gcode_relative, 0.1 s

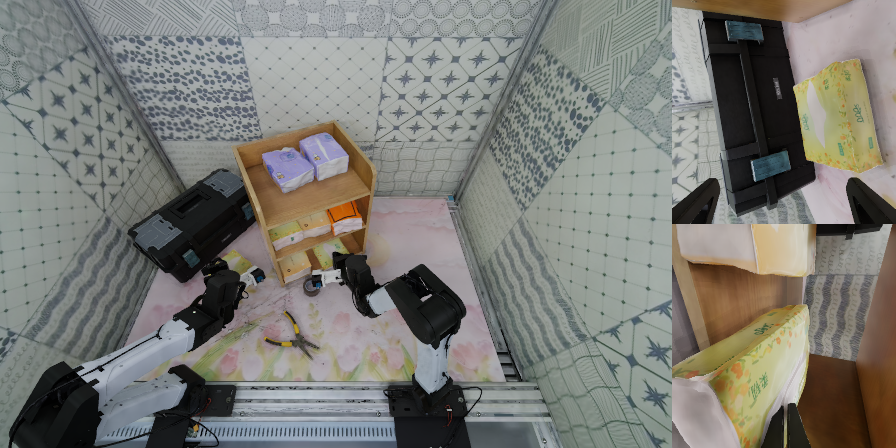R 407 -65 75, 85 41 -34, 31 14 94, 0. L 307 271 132, 84 32 -43, -39 -19 -90, 90. Camera -107 -65 881, 63 0 -78, 0 -100 0

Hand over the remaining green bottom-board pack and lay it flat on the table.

T1 G91 G1 X-2.8 Y-1.7 Z7.5 A0.3 B-0.4 C-0.2 S0.0
T2 G91 G1 X0.5 Y0.0 Z0.1 A0.0 B0.0 C0.0 S90.6
